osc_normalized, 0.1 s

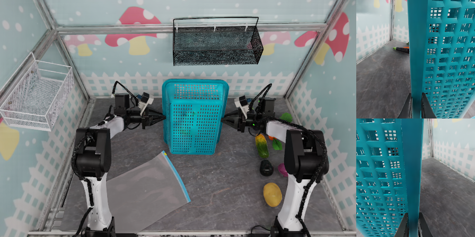R 457 -147 164, 15 98 -11, 96 -17 -22, 12. L 463 118 175, 8 -99 -9, -97 -9 22, 11. Camera -121 48 887, 63 0 -78, 0 -100 0

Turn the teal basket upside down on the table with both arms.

[-0.003, 0.001, -0.017, 0.006, 0.113, -0.008, 1.00, -0.002, 0.000, -0.020, -0.002, 0.110, 0.005, 1.00]
